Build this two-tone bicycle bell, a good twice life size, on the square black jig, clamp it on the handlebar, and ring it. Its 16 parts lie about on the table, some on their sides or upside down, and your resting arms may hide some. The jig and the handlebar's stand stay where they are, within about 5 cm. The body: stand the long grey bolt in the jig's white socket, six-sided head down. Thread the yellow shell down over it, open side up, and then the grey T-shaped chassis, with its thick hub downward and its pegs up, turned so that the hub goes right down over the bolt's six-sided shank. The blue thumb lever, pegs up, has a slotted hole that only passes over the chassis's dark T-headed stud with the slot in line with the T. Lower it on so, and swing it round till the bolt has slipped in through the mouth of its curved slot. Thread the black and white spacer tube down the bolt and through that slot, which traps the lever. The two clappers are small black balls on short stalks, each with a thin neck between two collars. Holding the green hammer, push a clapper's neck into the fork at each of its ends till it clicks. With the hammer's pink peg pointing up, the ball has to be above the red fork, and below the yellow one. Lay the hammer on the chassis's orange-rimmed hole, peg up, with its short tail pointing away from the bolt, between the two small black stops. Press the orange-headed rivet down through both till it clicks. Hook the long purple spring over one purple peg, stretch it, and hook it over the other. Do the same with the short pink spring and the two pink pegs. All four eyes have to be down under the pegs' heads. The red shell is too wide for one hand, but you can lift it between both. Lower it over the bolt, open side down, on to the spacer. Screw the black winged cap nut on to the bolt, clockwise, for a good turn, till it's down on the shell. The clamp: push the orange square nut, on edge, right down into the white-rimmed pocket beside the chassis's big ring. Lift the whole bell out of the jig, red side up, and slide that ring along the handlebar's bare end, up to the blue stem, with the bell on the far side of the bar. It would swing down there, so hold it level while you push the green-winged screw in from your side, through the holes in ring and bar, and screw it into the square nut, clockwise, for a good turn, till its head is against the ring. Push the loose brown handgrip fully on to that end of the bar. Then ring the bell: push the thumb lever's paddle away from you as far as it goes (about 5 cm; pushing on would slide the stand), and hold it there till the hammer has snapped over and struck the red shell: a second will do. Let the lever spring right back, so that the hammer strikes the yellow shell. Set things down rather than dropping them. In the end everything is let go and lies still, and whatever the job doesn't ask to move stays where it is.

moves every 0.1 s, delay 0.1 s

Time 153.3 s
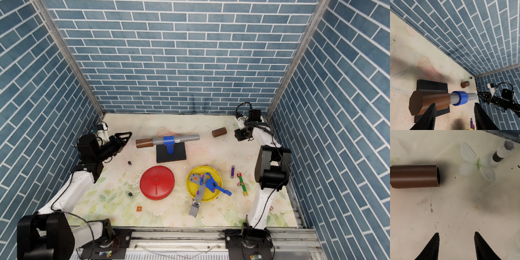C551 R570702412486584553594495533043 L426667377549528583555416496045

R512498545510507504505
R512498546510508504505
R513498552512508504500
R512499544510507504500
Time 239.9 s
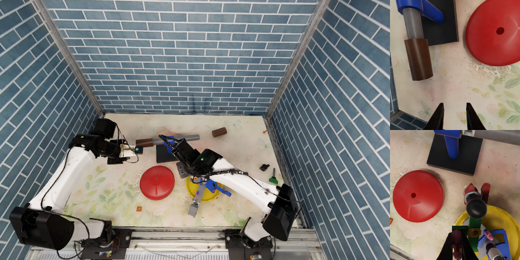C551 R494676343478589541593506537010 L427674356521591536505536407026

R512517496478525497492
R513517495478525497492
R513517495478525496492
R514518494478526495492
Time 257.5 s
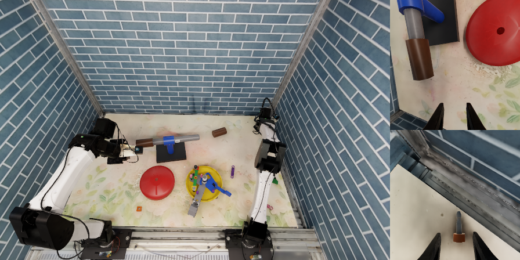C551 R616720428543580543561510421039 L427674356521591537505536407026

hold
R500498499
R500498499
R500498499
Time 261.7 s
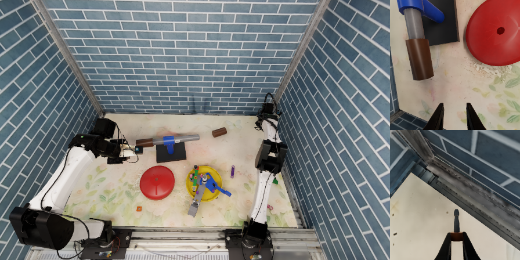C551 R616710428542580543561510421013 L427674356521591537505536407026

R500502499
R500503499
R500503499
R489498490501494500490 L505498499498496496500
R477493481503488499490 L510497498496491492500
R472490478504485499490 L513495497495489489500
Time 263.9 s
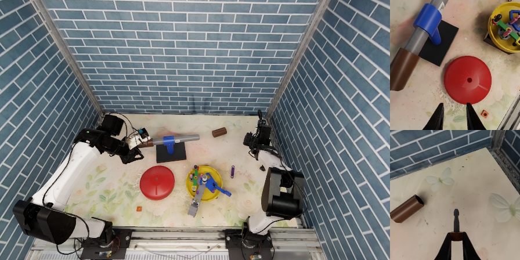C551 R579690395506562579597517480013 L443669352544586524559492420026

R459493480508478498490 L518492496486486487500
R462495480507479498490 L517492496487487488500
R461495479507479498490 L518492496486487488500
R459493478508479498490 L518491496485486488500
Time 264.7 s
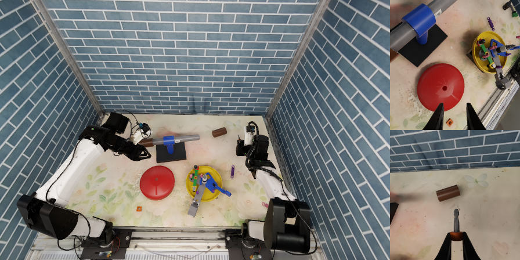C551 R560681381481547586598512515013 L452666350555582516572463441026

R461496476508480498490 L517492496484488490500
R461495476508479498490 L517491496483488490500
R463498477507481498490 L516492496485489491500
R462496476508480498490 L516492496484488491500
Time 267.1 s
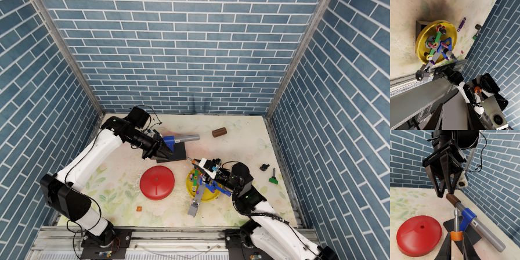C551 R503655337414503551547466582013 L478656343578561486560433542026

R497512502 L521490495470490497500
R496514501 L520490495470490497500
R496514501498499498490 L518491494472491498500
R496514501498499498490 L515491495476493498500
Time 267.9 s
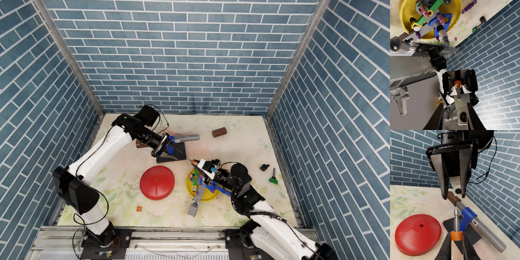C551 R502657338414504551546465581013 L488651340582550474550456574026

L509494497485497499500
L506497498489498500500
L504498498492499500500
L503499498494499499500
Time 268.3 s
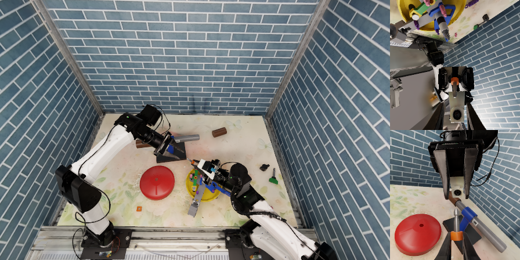C551 R502657338414504551546465581013 L490650340583548472548464580026

L502499498495499499500
L502500498496500499500
L502500498497500500500
L501501498
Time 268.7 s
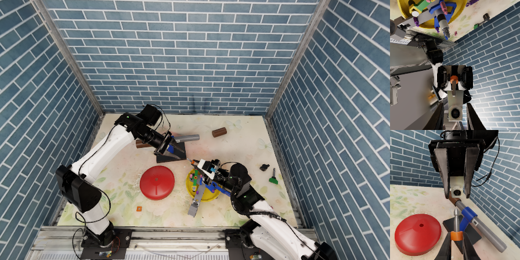C551 R502657338414504551546465581013 L490649340584546471547466581026

L501502499
hold
hold
L506505498500500499500
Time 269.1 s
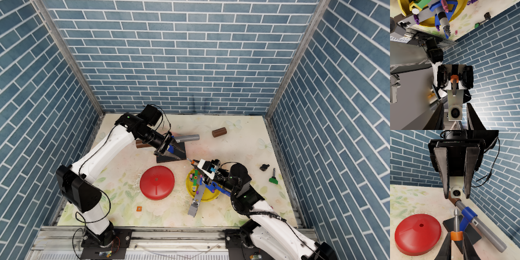C551 R502657338414504551546465581013 L491649340584546470547467582026

L511507496
L513507495500500498500
L512502497502500497500
L510498499503499496500
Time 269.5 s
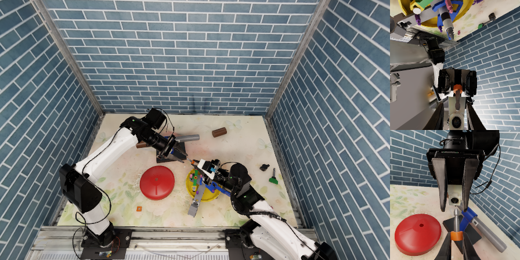C551 R502657338414504551546465581013 L494653338583546468548470582026

L508495498504499496500
L506493498504499497500
L505491497505499497500
L505491497505499497500
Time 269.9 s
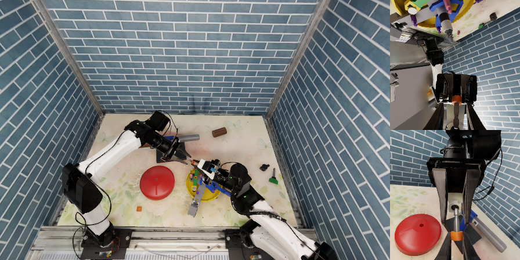C551 R502657338414504551546465581013 L497656338583544468548471583026

L505493496505499498500
L503492497505499498500
L500491498505499498500
L498491500505499499500
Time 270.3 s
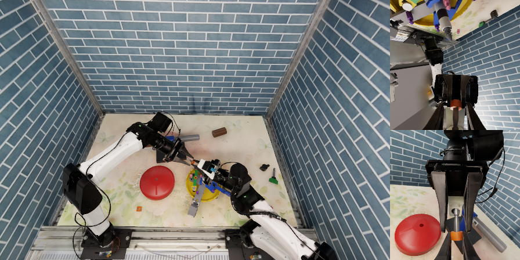C551 R502657338414504551546465581013 L499656337584544467548470582026

L497491499505499499500
L497491499505499499500
L497491499505499499500
L497492499504499499500
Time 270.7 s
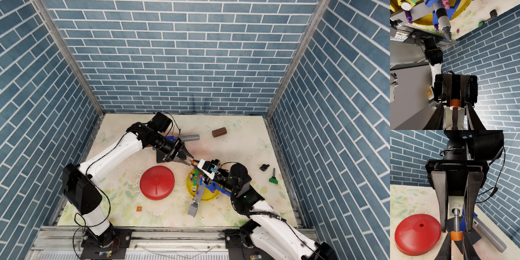C551 R502657338414504551546465581013 L499655337584543468548469582026

L498495500503499499500
hold
L500503502
L500503502
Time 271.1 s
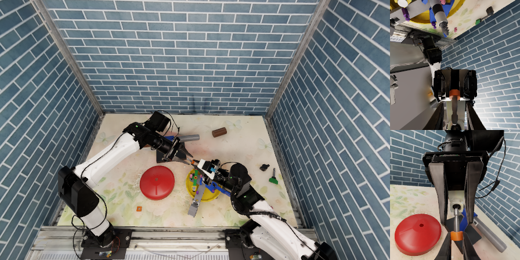C551 R502657338414504551546465581013 L499653336585543470547466581026

L500502501
hold
hold
hold
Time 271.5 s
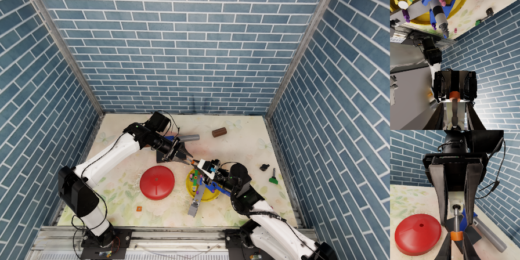C551 R502657338414504551546465581013 L499654337585544470547466582026

hold
L500501501
L500502501
L501502501
L501502500
L501502500500500501473
L500502501500500501473
L500502501500500501490
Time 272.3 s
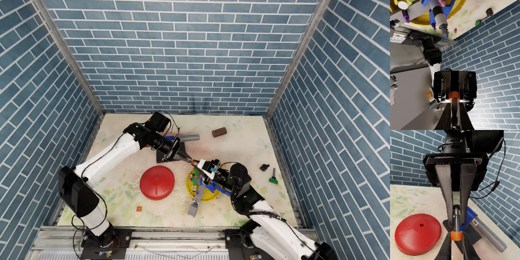C551 R502657338414504551546465581013 L499654337585544470547466582007

L500501501500500500495
L500501500500500500495
L500501501500500500495
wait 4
R500500500500500500517
R500500500500500500517
R500500500500500500514
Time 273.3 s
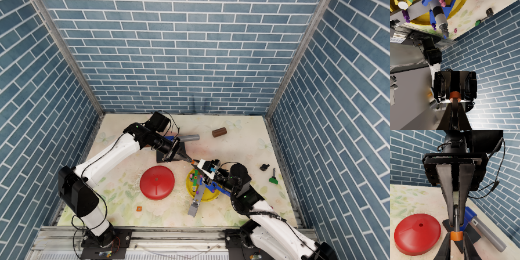C551 R502657338414504551547465581021 L499654337585544470547466582006

hold
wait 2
R507500496
R513500492
R517499490
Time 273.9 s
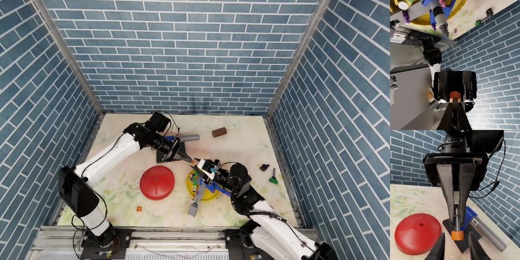C551 R502657337414504551546465581028 L499654337585544470547466582006

R513503492
R510509493497499498500
R508513494496499498500
R510512495497499498500
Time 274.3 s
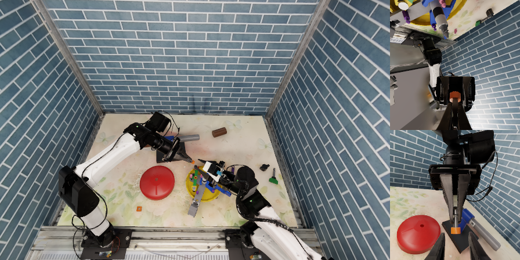C551 R506654334414502551547464581028 L499654337585544470547466582006

R510509494
R509508494
R509509494
R507510495
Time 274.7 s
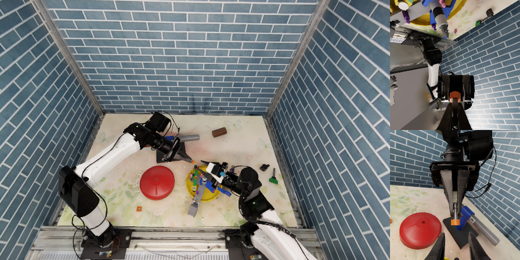C551 R509654333414502550546464581028 L499654337585544470547466582006

R505510497497500498500
R502509498
R502508499
R502507500
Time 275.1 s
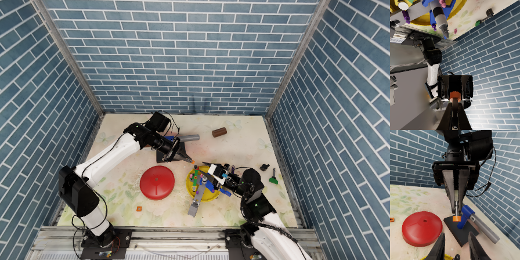C551 R510655332413503550546464581028 L499654337585544470547466582006

R502506500
R502505500
R501504500
R501503500
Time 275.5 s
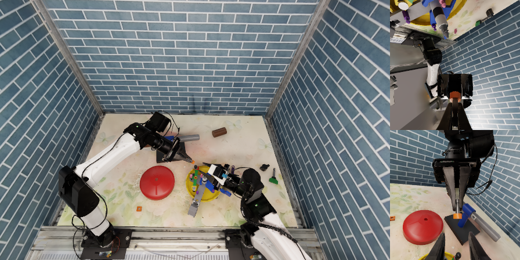C551 R511656332414504550546465582028 L499654337585544470547466582006

hold
hold
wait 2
R501498508493500501500 L501500503507502497494
R502495515485501502500 L502500506514503494494
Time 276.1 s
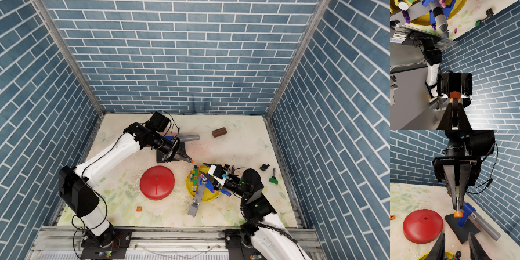C551 R511657332414504550546465582028 L499654337585544470547465581006

R502492521478501502500 L502500509520505491494
R501486522476500503500 L502497510524505489494
R501485520475499504500 L501492511528505487494
R500489518473499504500 L500489512530505486494
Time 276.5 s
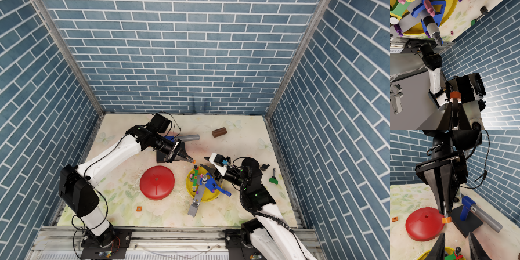C551 R513655341415515551549484586028 L500658339586542472548450573006

R500490517472499504500 L499484512532505486494
R500491517472499504500 L500480512533505485494
R501490517472499504500 L500480512534505485494
R500490516472499504500 L499481512533504486494
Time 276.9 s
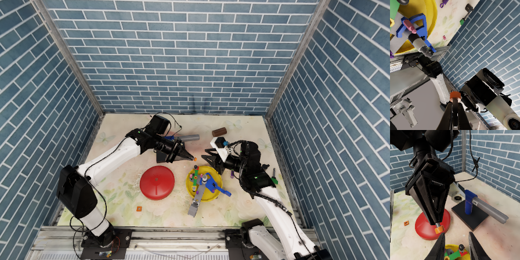C551 R513654348415525547550506587028 L501659342589539477545432558006

R500492516471499504500 L499481513534504486494
R500492515471499504500 L499480512534504486494
R501493515471500504505 L500479512535504486494
R501493515471500504505 L500479512535504486494
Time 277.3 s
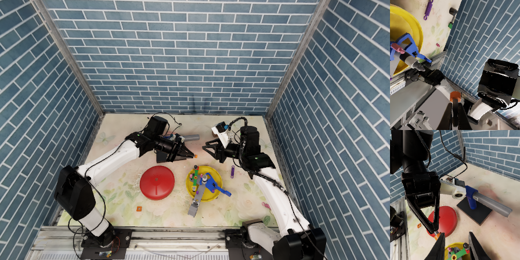C551 R514651356415534540550530581029 L501660346592535482539416538006

R501493514471499504500 L500478512535503486494
R501492514470499504500 L499478512536503486494
R501493514470499504500 L499477512536503486494
R500493512470499504500 L499475513537503486494
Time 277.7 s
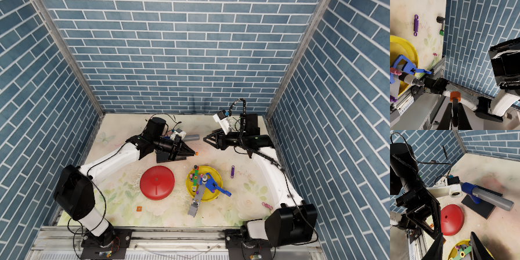C551 R516648364415541532550551570033 L502661349595530487531406514006

R500494511469499504500 L499475512537502487494
R500494511469500504500 L499477512537502487494
R501493511468500504500 L499479511536502488494
R501493510468500504500 L499479512536501488494
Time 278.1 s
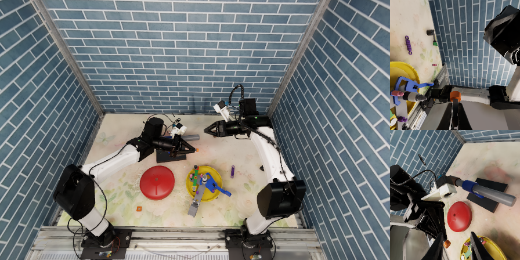C551 R516646372414546522550568554033 L503660353597523491522403487006

R500496502475499504500 L500480513536501488494
R499501493482499503500 L500483514536501488494
R498502487487499503500 L500486515536500489494
R497499491493499503500 L500489515535500490494
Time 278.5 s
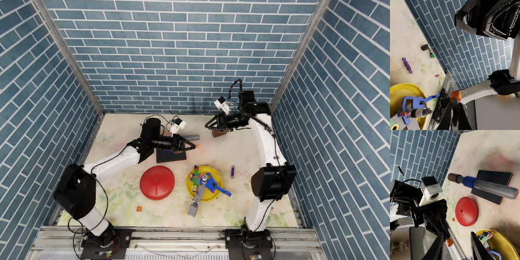C551 R517645375413548513549578539033 L503657356599516495512409460006

R497498495495499503500 L500489514535499490494
R497497496496499503500 L500488514535499490494
R497497496496499503500 L500488514535498490494
R497497497497499503500 L500488514535498490494
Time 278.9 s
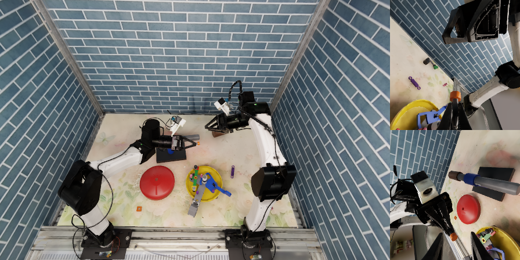C551 R517645374413548512549579537033 L504657360600509498505422437006

R498498498498499502500 L499488514535497490494
R498498500 L499487514535497490494
L498487514535496490494
L498487513535496490494
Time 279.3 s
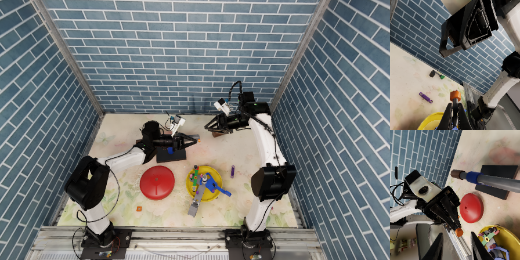C551 R517645373412547510547581536033 L505657364600502499500442419006

L498487513535496490494
L498487513535495491494
L498486513535495491494
L498484514535494490494
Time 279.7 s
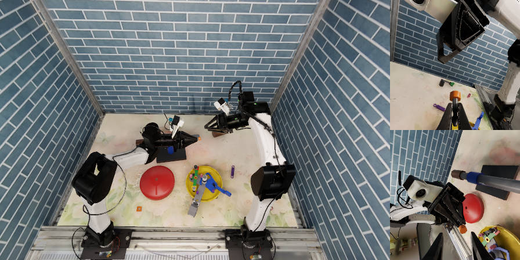C551 R517645373412546510547581536033 L506658367600495500498465406006

L498481514536494489494
L498480514536494489494
L497479511528495491494
L497479510528494491494
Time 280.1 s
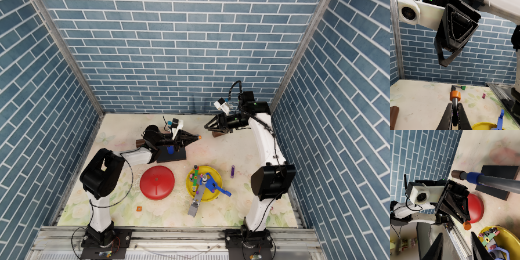C551 R517645373412546510547581536033 L507658371599488500499493400006

L497480511528494491494
L498482510524494492494
L498485512524494492494
L497484512526494492494
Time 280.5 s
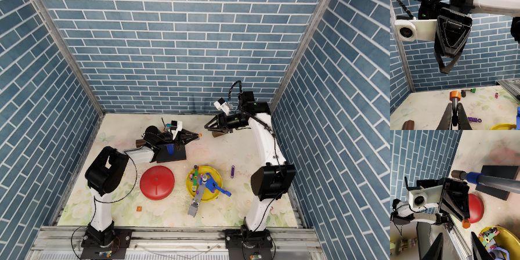C551 R517645373412546510547581536033 L507657372598482499501512401006

L497484512523494492494
L496486509517495494494
L496487505511496496494
L496486504508496496494
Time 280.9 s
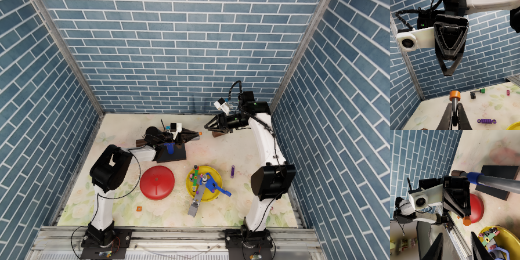C551 R517645373412546510547581536033 L507656374598479498504526403006

L497487505506496497494
L497488505505497497494
L497488505504497497494
L497491505503497498494
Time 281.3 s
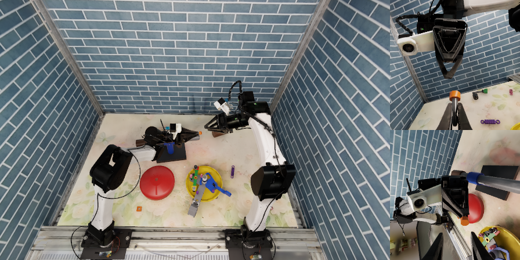C551 R517645373412546510547581536033 L507654374597478498505530405006

L498495503
L500497502
L500498500
hold
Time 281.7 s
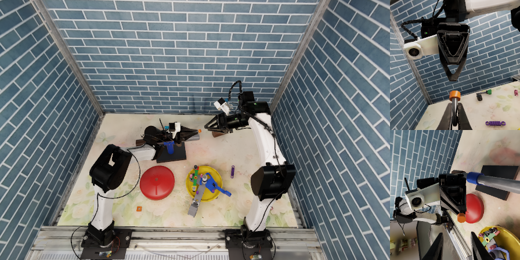C551 R517645373412546510547581536033 L506653376597476500508532406006

hold
hold
hold
L500498499
L500498499
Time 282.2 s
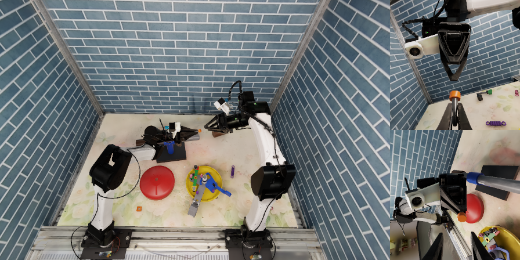C551 R517645373412546510547581536033 L506653376597476500508532405006

L500498499
L500497498
L500497498
L500497498
L500498498
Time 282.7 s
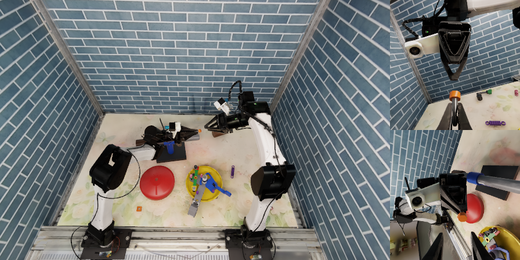C551 R517645373412546510547581536033 L506653376597477500508531405006

hold
hold
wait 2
R495506501501500501500
R491510501
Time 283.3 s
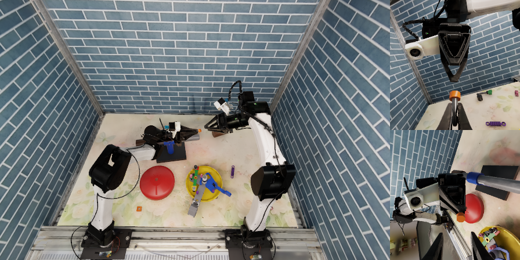C551 R517645374412546510547581536033 L506653376597476500508532405006

R490513501501501502500
R488507498
R487498496504500502500
R488493495505500502500
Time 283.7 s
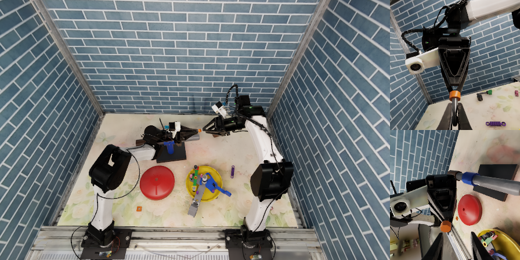C551 R515652376412546510546582534033 L506653376597476500508532405006

R491492494504500501500
R492494494
R491496495
R490498494
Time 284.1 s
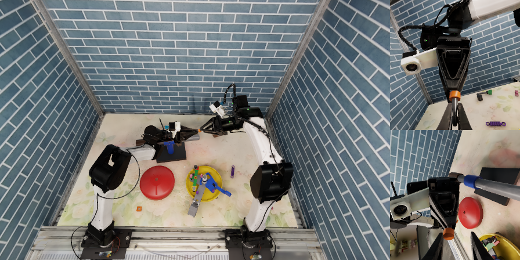C551 R512652376411545511546581536033 L506653376597476500508532405006

R492497493
R494495492
R494495491
R495495491
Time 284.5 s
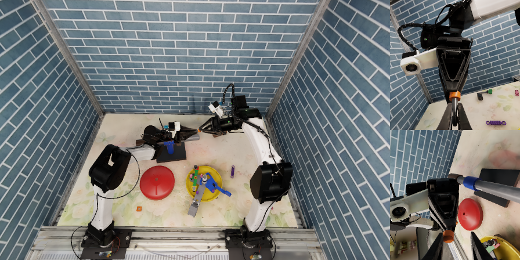C551 R511652377411545512546581536033 L506653376597477501508531405006

R495495491
R495495491
R495496491
R496497493
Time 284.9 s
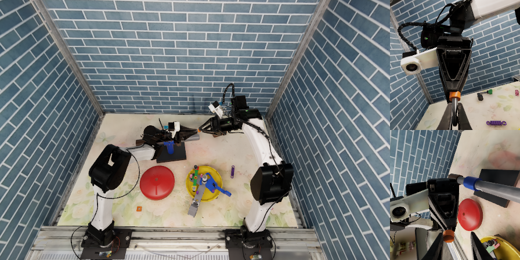C551 R511652376412545512546581537033 L505653376597476500508532406006

R499498497
R503499502
R504499502
R503499502
R502499501
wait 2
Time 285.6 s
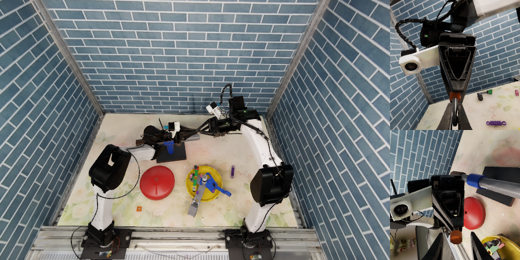C551 R509651374411545511546581537033 L506653376597476500508532406006

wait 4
R500499501
R500498501
hold
hold
R499498501500500501468
R499498501500500501468
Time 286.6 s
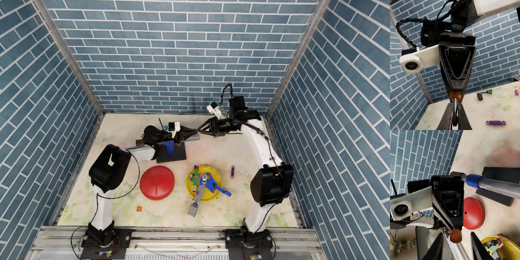C551 R509651374411545511546581537023 L506653376597477501508532405006

R499498501500500501488
R500499501500500501489
R500499501500500501489
R500499501500500500489
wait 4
L500499501500500500516
L500500501500500500516
L500500501500500500512
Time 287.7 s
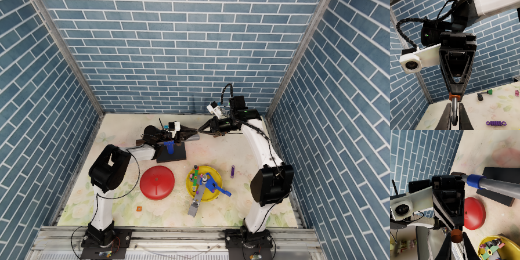C551 R509650375411544511545581538013 L506653376597476501508532406020

R500504500
R500506500
R500506500
R500506500 L492503500
R500505500 L485505500
R500505500 L482507499
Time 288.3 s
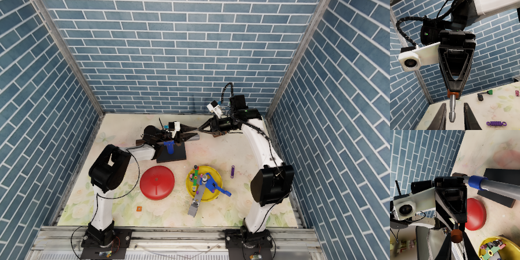C551 R509649375411544511545581538013 L505652376597476501509532406020

R500505500 L484508498
R500505500 L485507498
R500505500 L487507496
R500505500 L486507496
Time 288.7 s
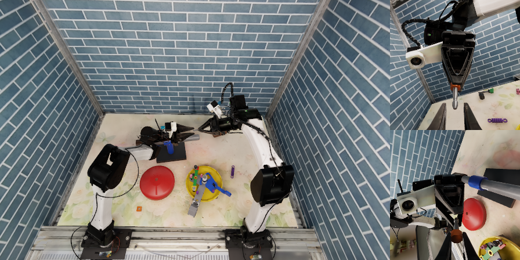C551 R509649374411544511545581538013 L502653377597475501510533406020

R501504501 L486507496
R501503501 L486507496
R500502501 L486507496
L488506496
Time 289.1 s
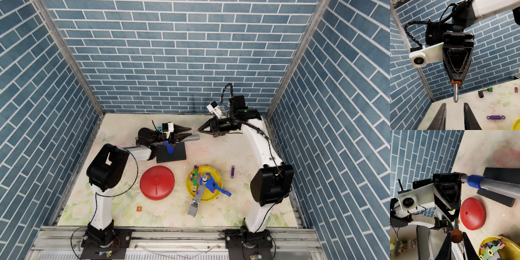C551 R509650375411544511545581537013 L499654377597475501510533406020

L491505496
L494505496498502501500
L495505496498502501500
L495505497497502501500
